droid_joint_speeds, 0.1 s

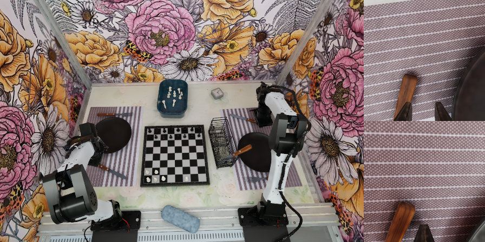R joints -7 134 110 -69 12 80, 430 -397 21, -8 -21 -97, -99 -4 9, 0. L joints 17 86 48 -38 -13 -62, 263 427 44, 15 28 -95, 98 -17 10, 24. Camera -92 38 927, 53 -2 -85, -3 -100 0

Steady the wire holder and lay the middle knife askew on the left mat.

[0.00, 0.01, 0.01, 0.00, 0.00, 0.00, 1.00, -0.02, 0.21, 0.04, 0.03, 0.01, -0.15, 0.85]
